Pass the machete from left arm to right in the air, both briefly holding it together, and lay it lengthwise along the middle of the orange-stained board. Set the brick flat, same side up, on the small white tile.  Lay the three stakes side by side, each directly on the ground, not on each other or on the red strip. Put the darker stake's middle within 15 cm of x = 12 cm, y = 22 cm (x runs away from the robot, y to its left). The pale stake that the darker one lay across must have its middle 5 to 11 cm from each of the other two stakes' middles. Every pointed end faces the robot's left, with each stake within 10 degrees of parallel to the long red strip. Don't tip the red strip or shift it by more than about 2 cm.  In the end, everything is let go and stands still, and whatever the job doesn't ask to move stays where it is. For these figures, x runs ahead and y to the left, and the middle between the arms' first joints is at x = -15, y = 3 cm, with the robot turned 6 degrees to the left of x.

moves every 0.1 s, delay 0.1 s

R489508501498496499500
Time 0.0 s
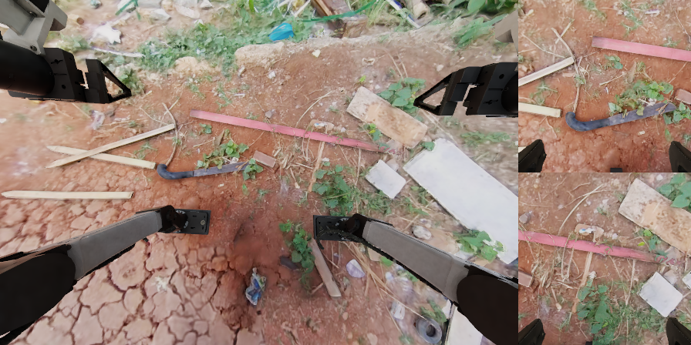C577 R591562300503587550600498496093 L422563308504588548600499494094

R479517502497492498500
R462529503495485497500
R454533505496482496500
R446536507496479495500
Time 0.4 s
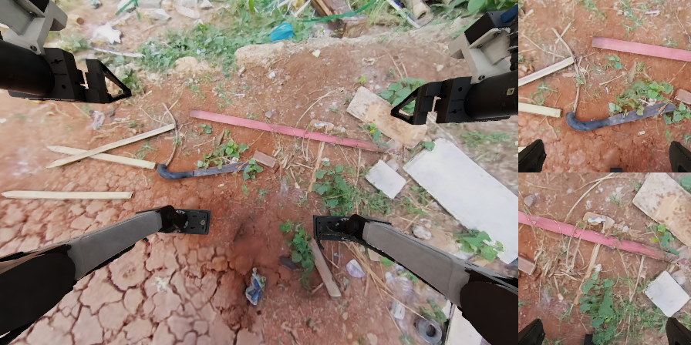C577 R582570300499590543600498508093 L422563308504588548600499494094

R443539509497479494500
R440542511496478494495
R440544513496478494495
R440546515495478495500
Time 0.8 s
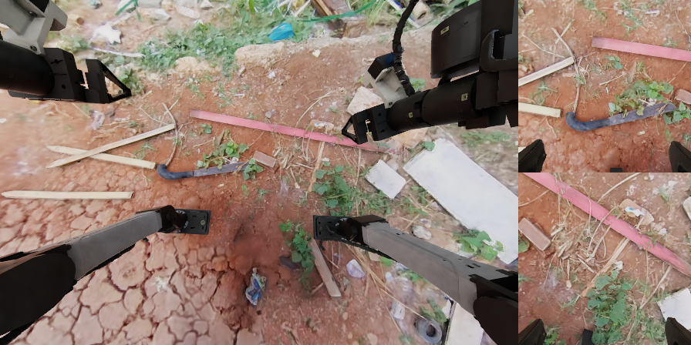C577 R562584299492594533593495537091 L422563308504588548600499494094

R439548515495478495500
R438547514495477495500
R436548513495476495500
R435548512495475496495
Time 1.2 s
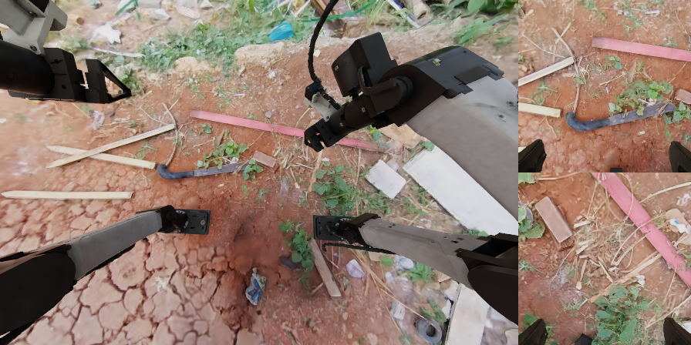C577 R539603302491598519578495562089 L422563308504588548600499494094

R435548511494474496495
R436545512495474497500
R435543513496475498500
R445541510496477499500
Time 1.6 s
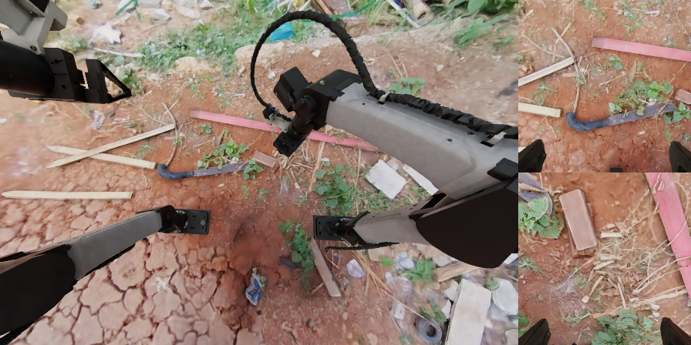C577 R523619304494599508562497579085 L422563308504588548600499494094

R455541507495478499500
R469537504497485500500
R477534503498491501500
R483533501500495502500
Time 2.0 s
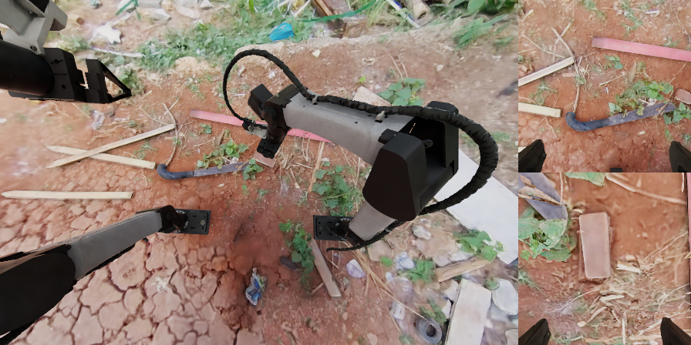C577 R511633306496600502546500589085 L422563308504588548600499494094

R487535500500496502500
R491528497499497502500
R494519496498497501500
R494509496
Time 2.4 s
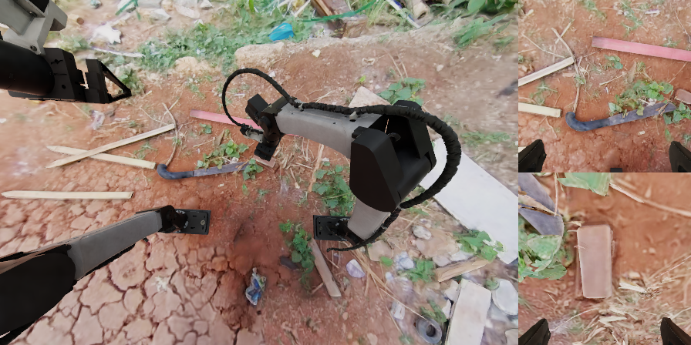C577 R508642307494600503545500590085 L422563308504588548600499494094

R495505496
R497505495
R497505494
R498505494
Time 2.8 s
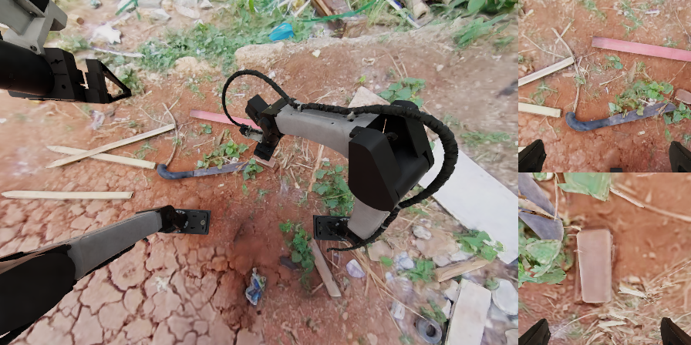C577 R508642308493600504544499590085 L422563308504588548600499494094

R498505494
R498505495
R498505495
R499505495
R499504495
R499504495
R498504495
R498504495
R499504495
R499504495
R498519493
R496533492
R496547489
R496553489
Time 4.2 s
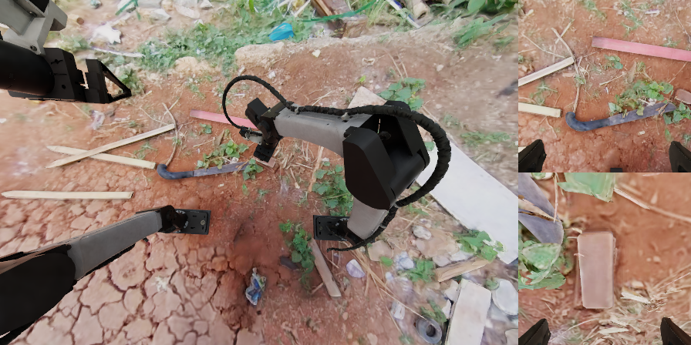C577 R507649306494600503543500590085 L422563308504588548600499494094

R495545493
R494535497
R493527500
R494524499
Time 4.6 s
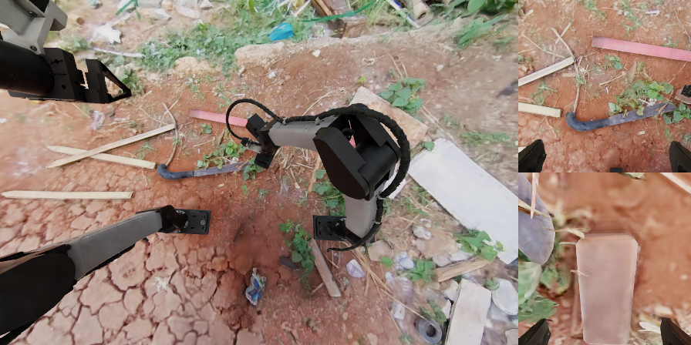C577 R507661304495600502542501591085 L422563308504588548600499494094

R496522498
R498520496
R499519495
R499518495
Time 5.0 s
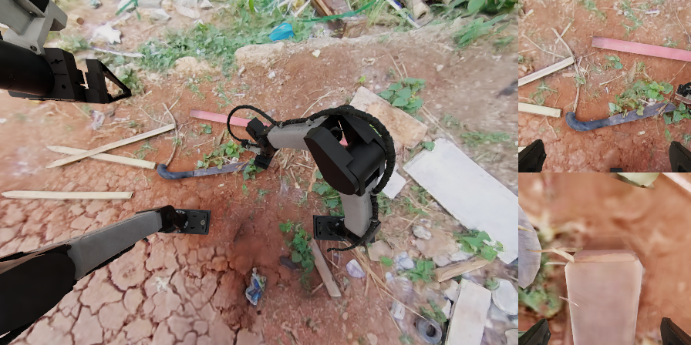C577 R506666306493600503542500591085 L422563308504588548600499494094

R500519494
R500519494
R501508494
R501501494
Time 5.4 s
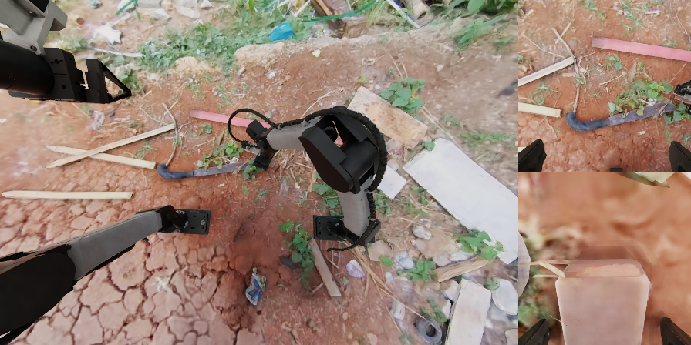C577 R506669306493600503542500591085 L422563308504588548600499494094

R501501494498501499460
R501501494498501499460
R501501493498501499460
R501501494498501499460
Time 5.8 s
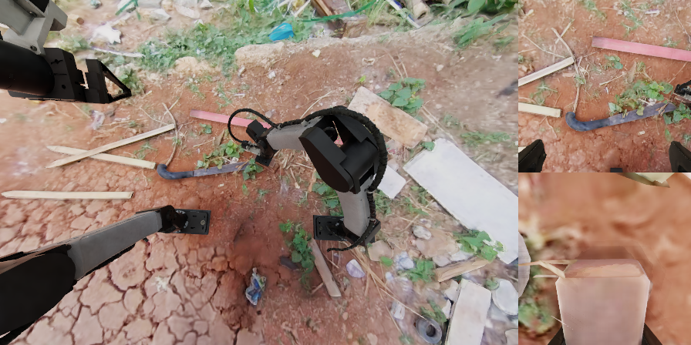C577 R506669305493600503542500591045 L422563308504588548600499494094

R501501495499501499460
R501501494499501499460
R501501494498501499460
R501491494
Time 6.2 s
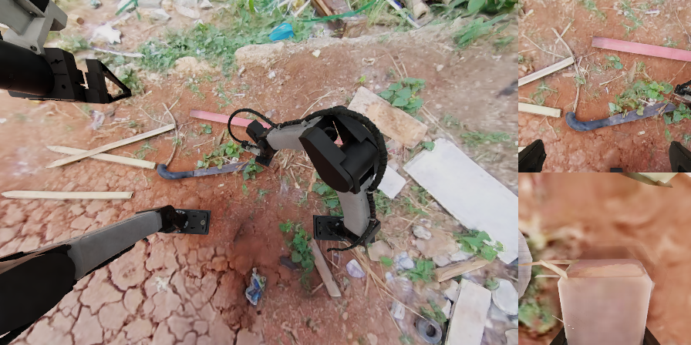C577 R506669305493600503542500591044 L422563308504588548600499494094

R501482495
R502470494
R503458495
R503442497
R502432500
R502433501
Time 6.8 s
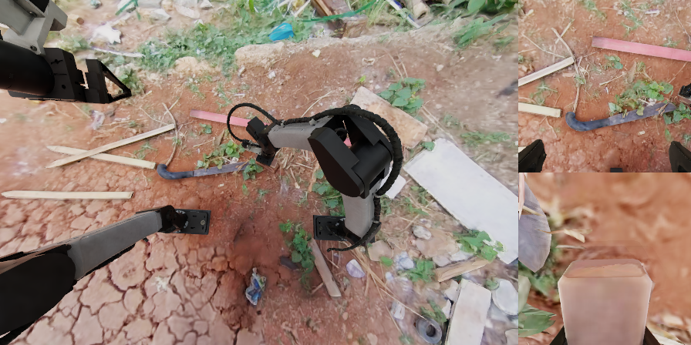C577 R508661304495600501542501591044 L422563308504588548600499494094

R503437501
R503466500
R502492499
R502501499
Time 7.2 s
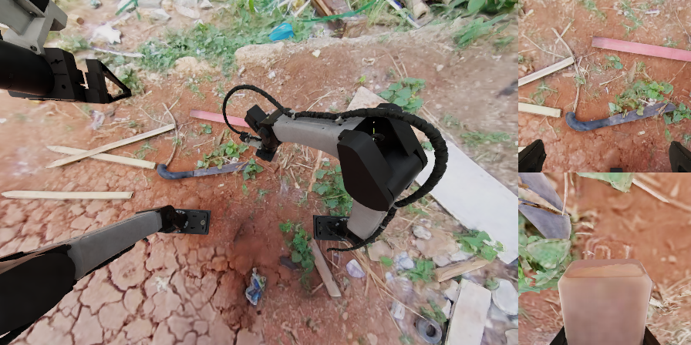C577 R507648304494600502542501591044 L422563308504588548600499494094

R502501499
hold
hold
hold
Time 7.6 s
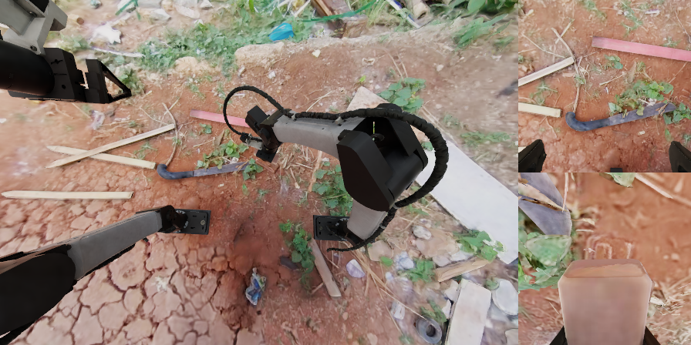C577 R508649303494600502542501591044 L422563308504588548600499494094

R513494498500502500490
R527489496
R547481494501504500490 L498512496497491498500
R557469496503505502490 L496523492494481496500
R564465497505505503490 L494533488491472494495
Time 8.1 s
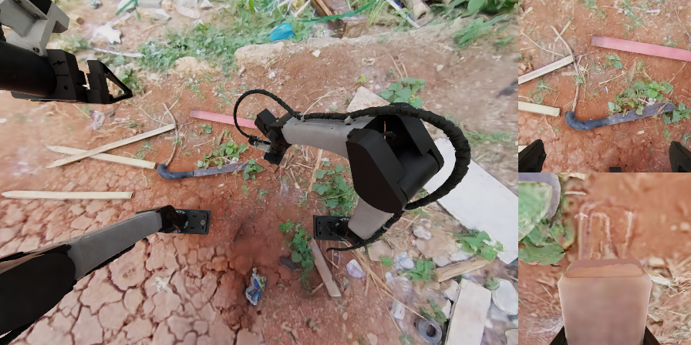C577 R519649300497600499546503589044 L422565307503589545600498497094

R567469496505504503490 L493532487492467494495
R571479492504503502490 L492529487494464494495
R573486490503502501490 L491530487494462494500
R573490489503501501490 L491530488494461494500
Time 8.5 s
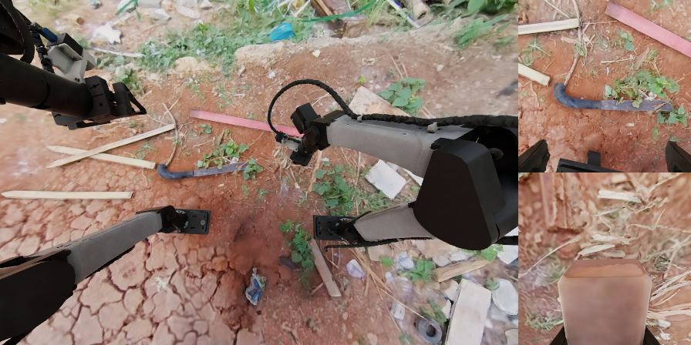C577 R546642297496600501555501583044 L420579302497595531595493530087

R572490490504500501490 L491531488493461494500
R571490491504499501490 L491532488493461494494
R571491491504498501490 L491533487492461495494
R572492490504498500490 L491535487491461495495
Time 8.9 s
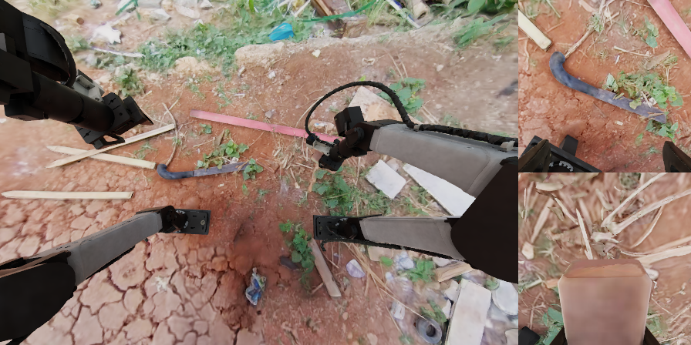C577 R572640293496600503562500578044 L419590298494598519578493562081

R572493487503497500490 L491536487491461494500
R571493486503497500490 L489538486490461494500
R571492487503496500490 L490539485490461494500
R571492488503496500490 L492540486489461494495
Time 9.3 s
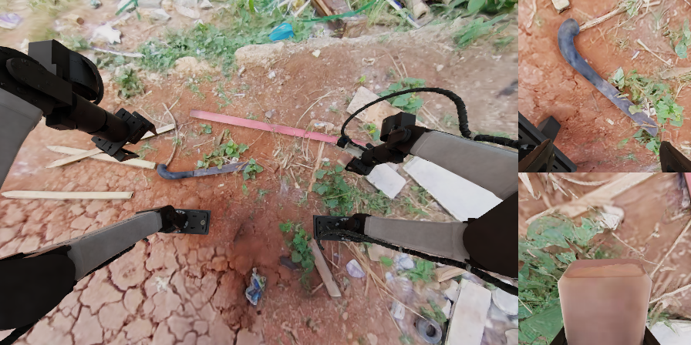C577 R597640288496600506568498573044 L416603294495600506551498586080

R572491491502496500490 L494541486489462493495
R573493493502496501490 L495541487489462493494
R572494491501496501490 L496541488490462493500
R568499490501497501490 L498539489490464493500
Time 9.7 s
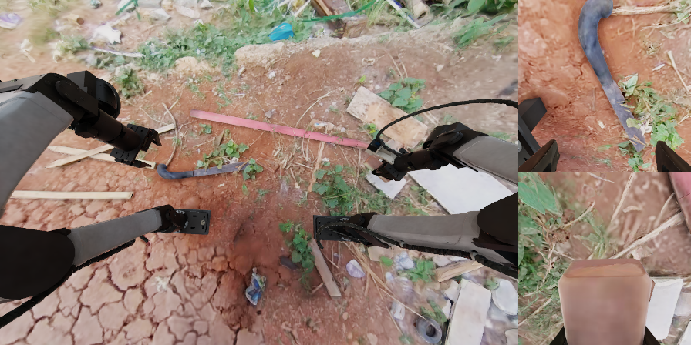C577 R624639284498600509571495570044 L413616290501600493518507598072

R564504489501497502490 L499538490491467494500
R549514491501497502490 L500537492494477496500
R537522494501497502490 L500536493497485497500
R520530498501496502490 L501536495499492498500
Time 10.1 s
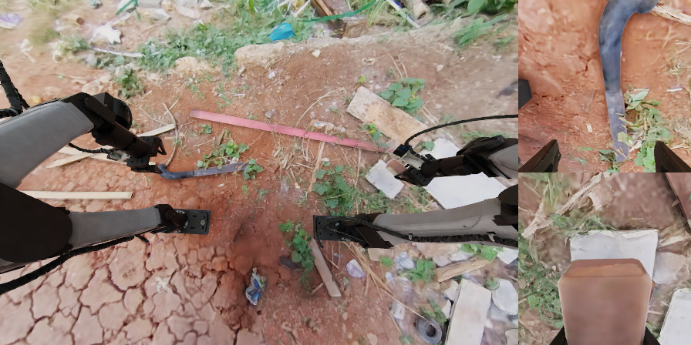C577 R643644279498600509573496568044 L413629288508599487494514599072

R512534503501496501490 L500536497499495499500
R508522506502497500490 L500525498499497499500
R506509506503498499490 L500513499500497500500
R503499505 L500503499
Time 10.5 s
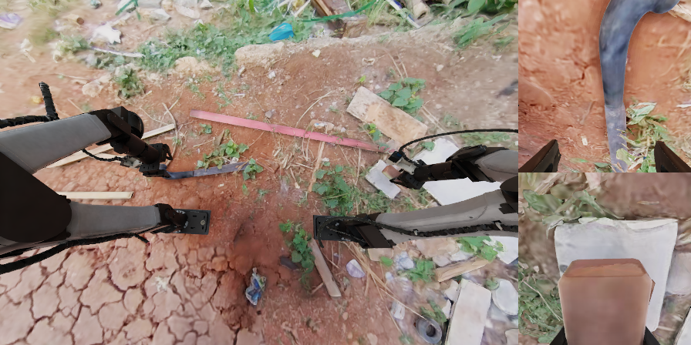C577 R646653279496600508571497570044 L413637287508599487492514599072

R501497503 L501501496499497499500
R499497502 L502500493497497499500
R498498501 L502500492497497498500
R497498501 L502500491496498498500
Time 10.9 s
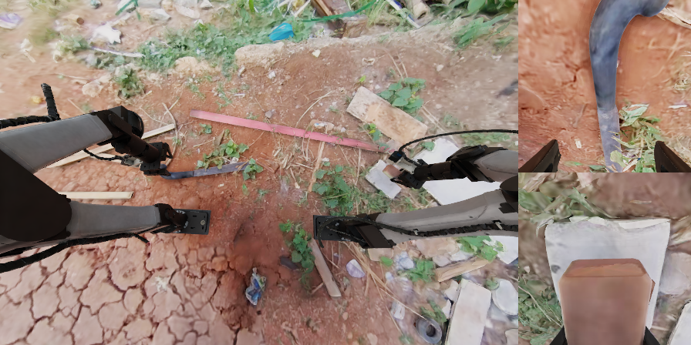C577 R647653280498600509571495571044 L412638289508599490491511599072

R497498501 L502500491496498498500
R497498501 L503499491496498499500
R497498501 L503499491496498498500
R497498501 L503499491496498498500
R497498501 L503500491496498498500
R497498501 L503500491496498499500
R497505501 L502512489496498498500
R497512500 L502524487496498498500
R497517500 L502538485496498498500
R496521499 L501544486497498498500
R497520499 L499540491
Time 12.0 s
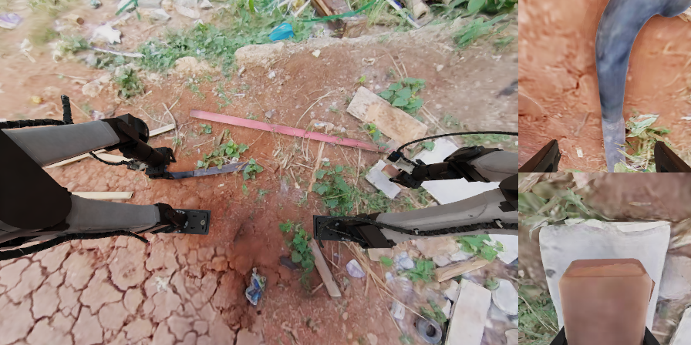C577 R646657281497599510571495571044 L413648285509599486490515598072

R498518499 L498533496
R499515500 L498526500
R498513500 L499523500
R498512500 L500520498
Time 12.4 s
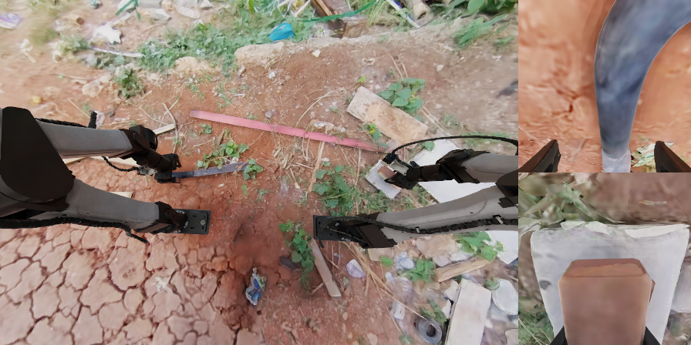C577 R646660281497599510571495571044 L412656285509599488489513598072

R498512499 L501518496
R497512499 L501515495
R496512498 L502513494
R496511498 L502512492497499498500
